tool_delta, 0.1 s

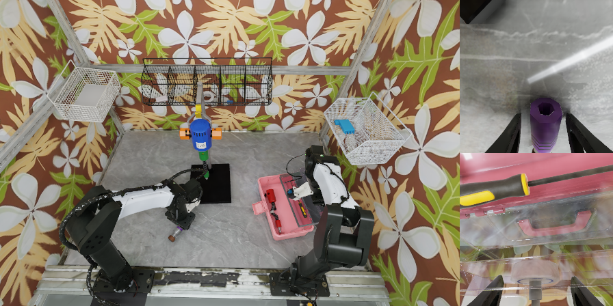R 356 746 398, 42 91 2, 1 -2 100, 68. L -190 856 332, -3 100 -5, 85 0 -53, 49. Camera 871, 0 77 64, 100 0 0

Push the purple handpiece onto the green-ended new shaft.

R517490513508505499501 L500500500500500500463
